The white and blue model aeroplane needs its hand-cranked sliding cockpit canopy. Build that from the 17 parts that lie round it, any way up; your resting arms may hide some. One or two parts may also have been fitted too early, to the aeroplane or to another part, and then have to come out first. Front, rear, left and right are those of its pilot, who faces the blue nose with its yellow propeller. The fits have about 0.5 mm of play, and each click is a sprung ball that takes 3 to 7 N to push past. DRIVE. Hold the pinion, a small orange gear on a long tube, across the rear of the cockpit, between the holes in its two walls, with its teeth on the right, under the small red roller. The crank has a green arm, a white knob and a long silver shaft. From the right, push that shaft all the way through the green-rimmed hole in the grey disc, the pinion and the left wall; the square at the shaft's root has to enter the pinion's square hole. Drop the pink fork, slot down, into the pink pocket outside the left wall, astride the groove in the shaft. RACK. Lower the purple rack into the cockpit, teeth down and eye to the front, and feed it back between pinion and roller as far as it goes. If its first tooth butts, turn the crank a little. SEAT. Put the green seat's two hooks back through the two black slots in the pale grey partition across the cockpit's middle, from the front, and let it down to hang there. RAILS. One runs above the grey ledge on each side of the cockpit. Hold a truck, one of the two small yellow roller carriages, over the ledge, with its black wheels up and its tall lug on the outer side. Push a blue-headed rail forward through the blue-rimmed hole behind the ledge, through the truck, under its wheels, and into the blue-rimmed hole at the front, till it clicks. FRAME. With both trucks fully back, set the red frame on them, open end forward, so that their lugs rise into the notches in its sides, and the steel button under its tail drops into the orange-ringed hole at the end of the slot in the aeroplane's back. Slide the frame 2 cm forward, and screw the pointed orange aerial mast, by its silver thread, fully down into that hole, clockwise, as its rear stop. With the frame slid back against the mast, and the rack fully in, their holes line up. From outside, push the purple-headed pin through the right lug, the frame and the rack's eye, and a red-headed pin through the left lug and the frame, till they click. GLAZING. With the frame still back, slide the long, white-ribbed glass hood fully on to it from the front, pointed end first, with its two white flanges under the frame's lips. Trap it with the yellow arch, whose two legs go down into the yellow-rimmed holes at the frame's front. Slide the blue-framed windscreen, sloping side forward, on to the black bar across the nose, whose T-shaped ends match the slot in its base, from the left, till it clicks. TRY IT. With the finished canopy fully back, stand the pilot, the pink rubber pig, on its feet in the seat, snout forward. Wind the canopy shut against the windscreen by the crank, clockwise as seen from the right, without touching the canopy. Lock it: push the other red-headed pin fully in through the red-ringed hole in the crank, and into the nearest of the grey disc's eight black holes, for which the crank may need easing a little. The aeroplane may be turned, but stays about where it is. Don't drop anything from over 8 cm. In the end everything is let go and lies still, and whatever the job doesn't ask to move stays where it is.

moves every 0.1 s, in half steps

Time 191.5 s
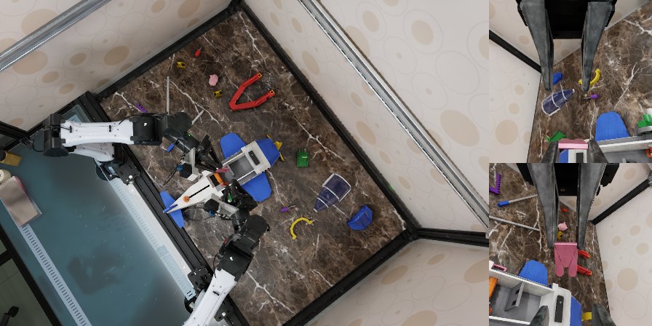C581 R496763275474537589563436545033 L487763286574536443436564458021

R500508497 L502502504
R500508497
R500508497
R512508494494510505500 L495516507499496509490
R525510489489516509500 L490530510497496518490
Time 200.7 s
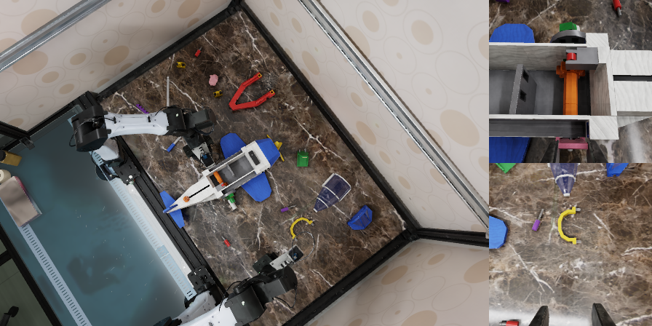C581 R535773219540585534566500425033 L476808296536571440415499448021

hold
L503498502
L503498502
L503496502
L503496502
L503496502
L503496502
L503496502
L503496502
L503496502
L503496502
L503496502
L503496502
L502496501
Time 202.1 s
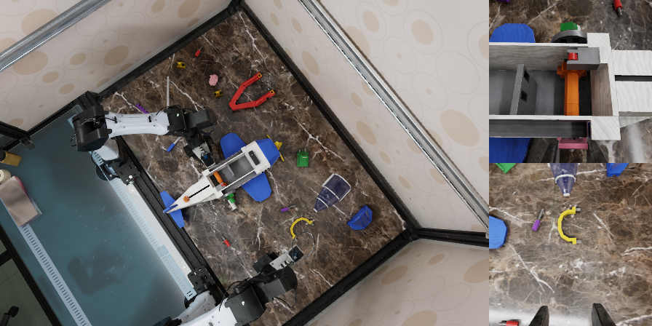C581 R535773219540585534566500425033 L476808296536571440414499448021

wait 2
L496504499
L493508500
L493512500
L493516500
L493522500
L493526500
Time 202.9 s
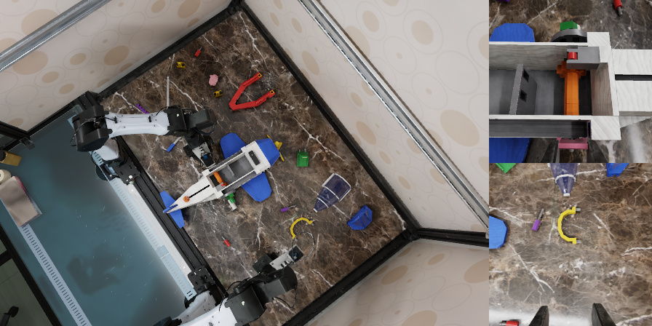C581 R535773219540585534566500425033 L476809296536571440414499448021

L493530500
L494526501
L493528500
L493528500
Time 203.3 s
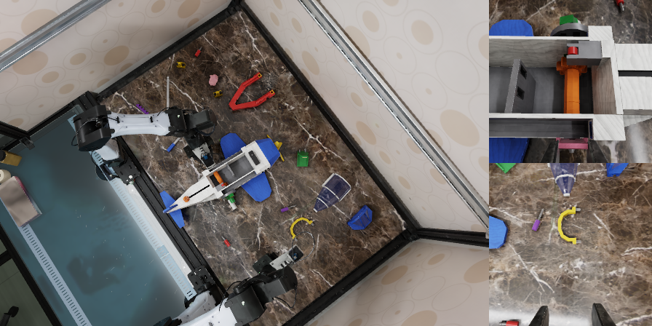C581 R535773219540585534566500425033 L476811296536571440414499448021

L493530500
L493528500
L494526498
L497516500
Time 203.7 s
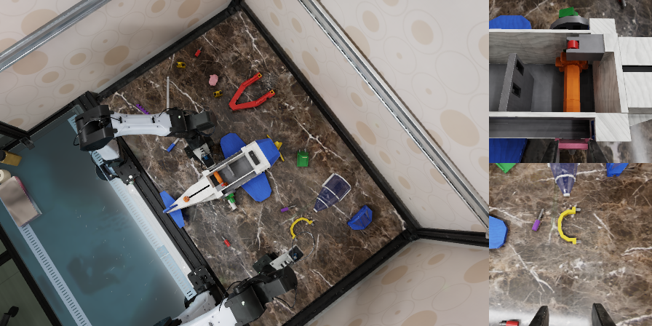C581 R535773219540585534566500425033 L476813296536571440414499448021

L500510500
L500506500
L500504500
L500504500
L500504500
L500504500
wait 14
L500500500
hold
hold
hold
L500500500500500500514
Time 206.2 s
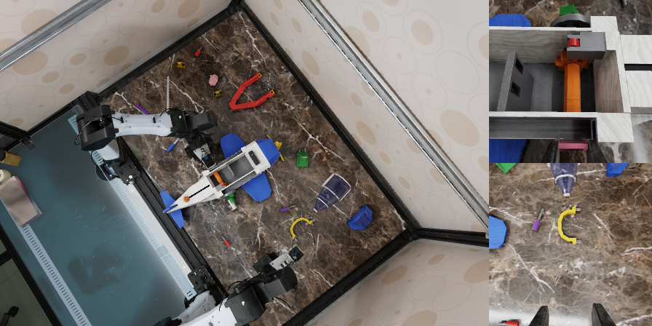C581 R535773219540585534566500425033 L476814296536571440414499448021

L500500500500500500505
hold
L494500498
L496500499
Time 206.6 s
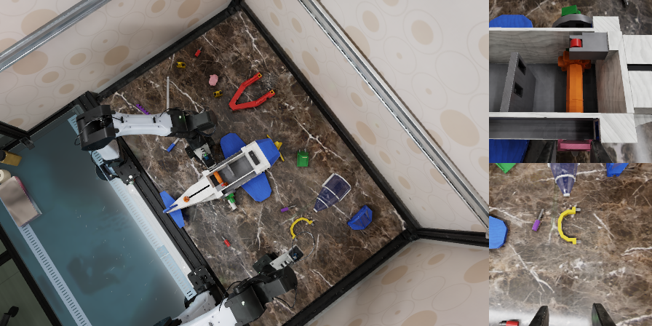C581 R535773219540585534566500425033 L476814296536571440414500448026

hold
L496500499
hold
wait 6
L495492507
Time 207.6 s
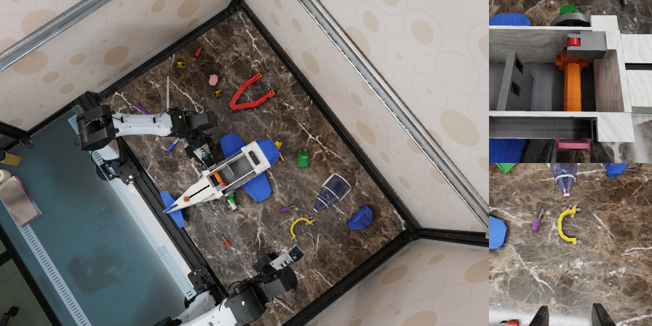C581 R535773219540585534566500425033 L476814296536572440414499448026

L492484511
L487470525
L486452534
L489446532500502493500
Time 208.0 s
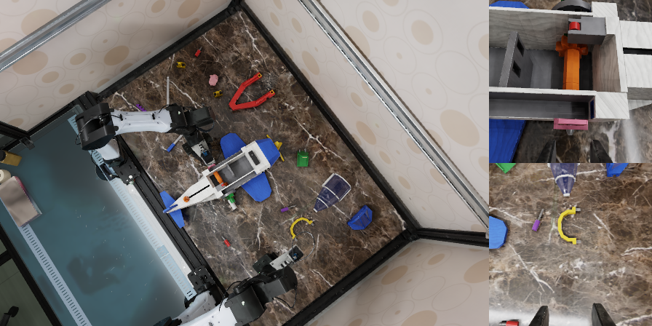C581 R535773219540585534566500425033 L473813300534573440416495446026

L492442521503504490500
L494454508501506488500
L499462502500506490500
L504468501500504490500
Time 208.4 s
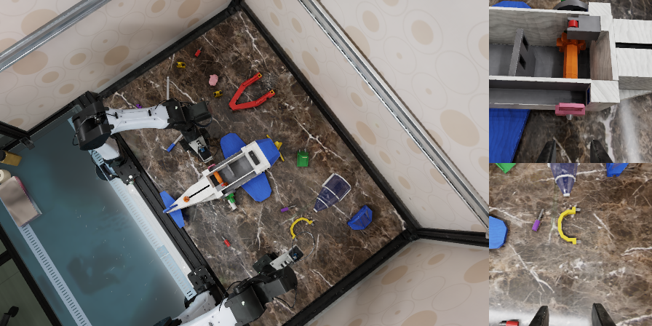C581 R535773219540585534566500425033 L472811302533573441415496447026

L507468500500504490500
L510470500499502487500
L510470500499502487500
L510470500499502487500
L512470501499502487500
L512470501499502487500
L512470501499502487500
L512470501499502487500
L512470501499502487500
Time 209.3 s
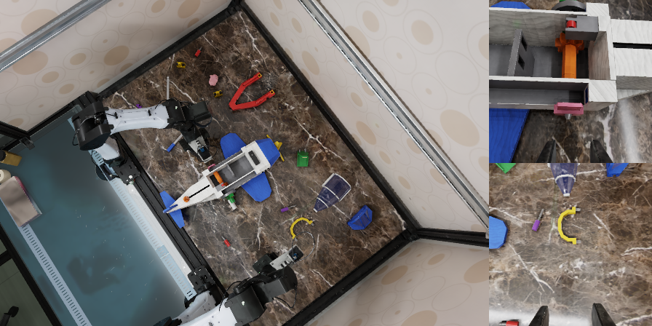C581 R535773219540585534566500425033 L471810302533573440415496447026

L510472500500502490500
L508478499500502490500
L504488498
L501496498
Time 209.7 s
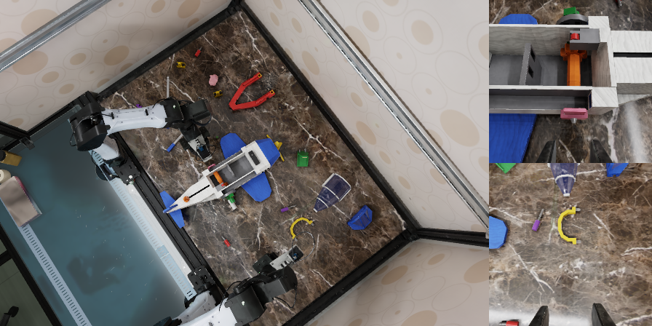C581 R535773219540585534566500425033 L473807302536572440415500448026

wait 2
R496510512500490500500 L486500510503498502500
R494520523499480502500 L472500522507496507500
R486544547496460502500 L437504546517492514500
R475568566494440505500 L410512564524488522500
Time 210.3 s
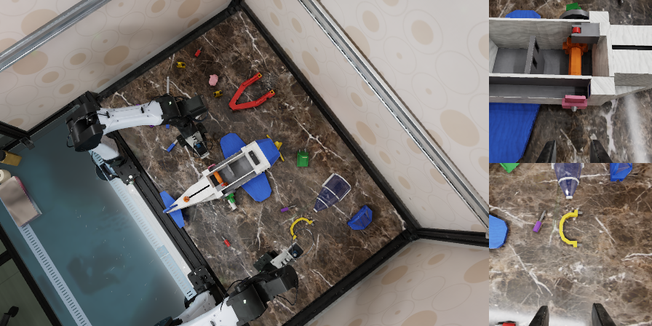C581 R535776221538585536571498430033 L470805307538573444416501445026

R454590585493420507500 L380522581531484532500
R444594592495408507500 L357532589535484540500
R429594592500400503500 L345536593538484547506
R423592590506396502500 L339538591538486550506
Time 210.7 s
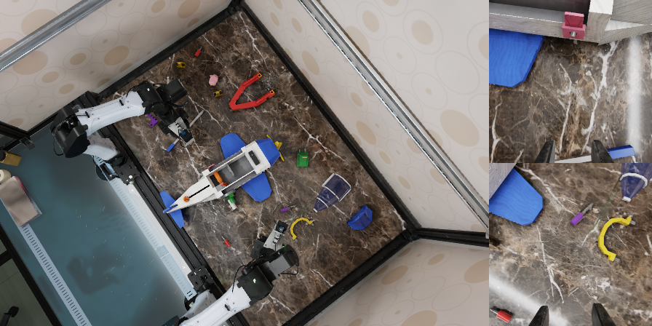C581 R528790234516588544594500465033 L453805323536585462424503435029

R412592585509396501500 L335536589537488551505
R409588582512394501500 L334536588536488553500
R399588573516394502500 L334534588534488552500
R390586564520396502500 L335532586534490552500
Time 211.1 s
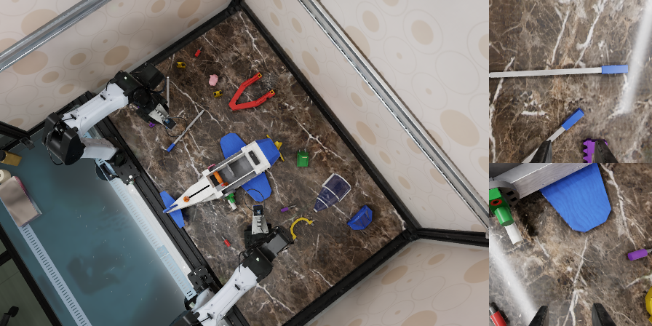C581 R516805245492587548599501514033 L431807340523596483433503426032

R389582551522408504500 L349528574529492548500
R394576545522420504500 L363526564526494546500
R420564539518446503500 L393522544519498538500
R443552535514468505500 L416520531514500532500
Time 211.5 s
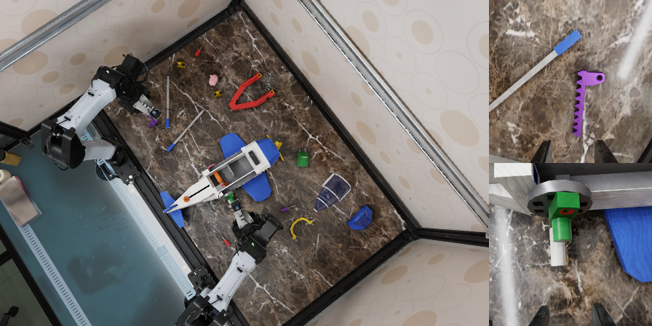C581 R504817252475584548588499547033 L414808351509600497438504422032

R463536525509484504500 L445518515507504525500
R470528518505490506500 L464516506504504518500
R471522509503492507500 L476514500501502516500
R472520502500494510500 L480514498501502513500
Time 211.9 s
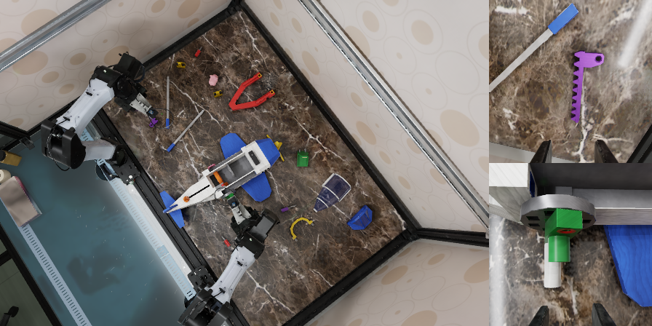C581 R503820256475583551586495551033 L411808353505600500437503422032

R469518495497496510500 L481514496499500512500
R470516491496496512500 L482514494499500512500
R468516489496496512500 L482514494497500510500
R469516488495496514500 L482514494497500510500
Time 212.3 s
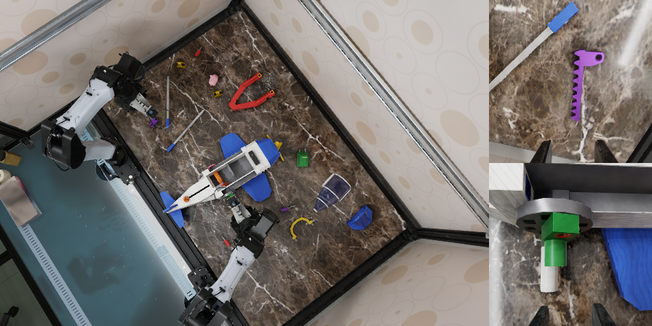C581 R503820257476582552586493551033 L411808353505600501437503423032

R469516485495496514500 L482514494497500510500
R469514485495496514500 L482514494497500510500
R469514485495496514500 L484514496497500510500
R470514486495496514500 L486512495499500509500
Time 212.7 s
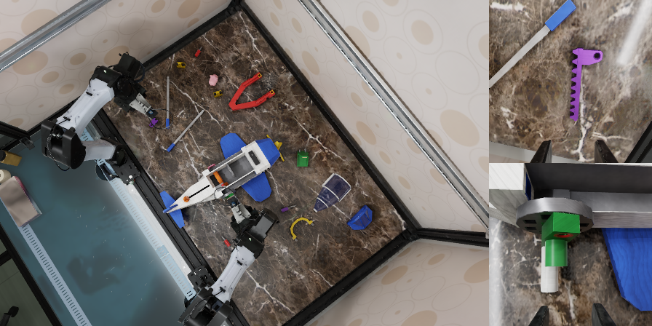C581 R503820257476582552586494551033 L410809353504600501436503423032

R470514486493496513500 L486510495499500509500
R470514486493496513500 L488510496499500509500
R470514486493496513500 L488510496499500509500
R470514486493496513500 L489510495497500508500
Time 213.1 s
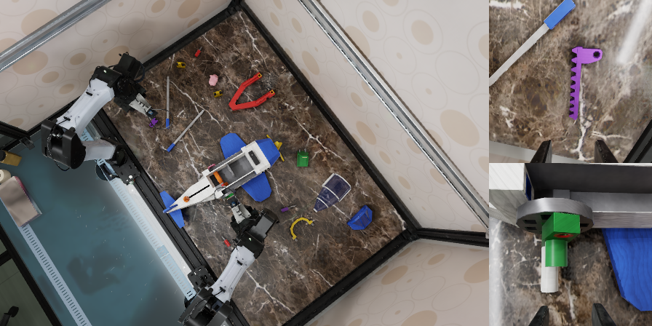C581 R503820257476582552586494551033 L410809353503600501436502423032

R470514486493496513500 L489510495497500508500
R470514486493496513500 L489510495498500506500
R477510488496496509500 L489510495498500506500
R486504492498498506500 L489510495497500508500
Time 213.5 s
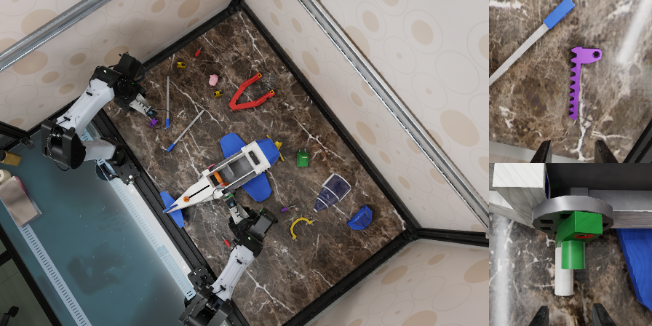C581 R500822256472582549585498552033 L410809353503600501436502423032

R492502497 L491510496498498506500
R495500497 L491510496498498506500
R495500497 L491510496498498506500
R495502497 L491510496498498506500
R495502497 L491510496498498506500
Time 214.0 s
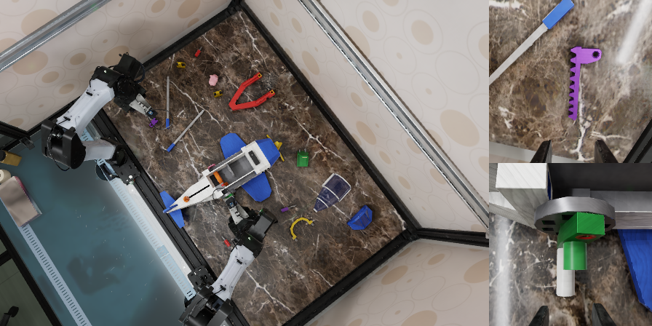C581 R500822256471582549585498552033 L409809352502600500436502423032

R495502497 L491508496498498506500
R495500497 L494504498
R495500497 L496502499
R495500497
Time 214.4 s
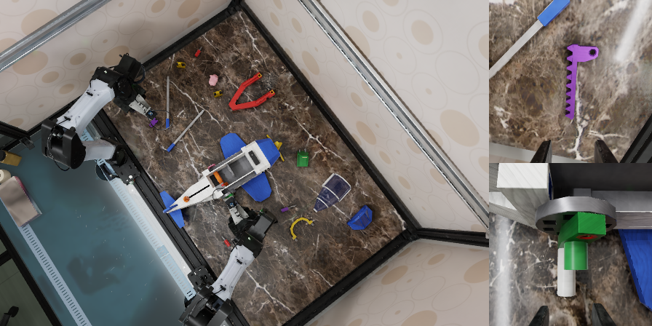C581 R500822256471582549585499552033 L409810352501600500436501423032

R497500498
R494506501
R493510503
R490520510
R491524516
R496520519500500500500
